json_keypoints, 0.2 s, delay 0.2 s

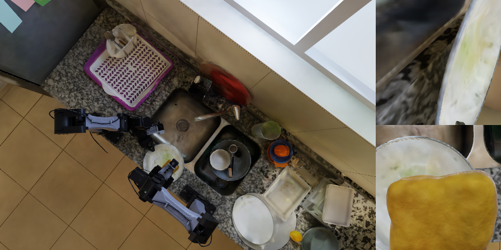R 31 -86 298, 28 -3 -96, -6 -100 2, 50. L 72 46 183, -27 -79 -56, -15 -54 83, 25. Camera 208 -82 1473, 6 4 -100, 62 -79 0
{"right": {"points": [-3.0, -82.4, 412.6, 33.3, -51.6, 297.1, 28.9, -121.0, 298.2]}, "left": {"points": [104.1, 140.7, 250.0, 68.5, 34.3, 201.9, 75.3, 58.5, 164.5]}}

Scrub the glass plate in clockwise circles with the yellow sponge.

{"right": {"points": [-2.8, -82.3, 412.7, 32.3, -71.1, 297.5, 30.4, -101.2, 297.9]}, "left": {"points": [106.0, 141.6, 247.6, 72.2, 40.4, 191.8, 75.1, 50.7, 174.9]}}
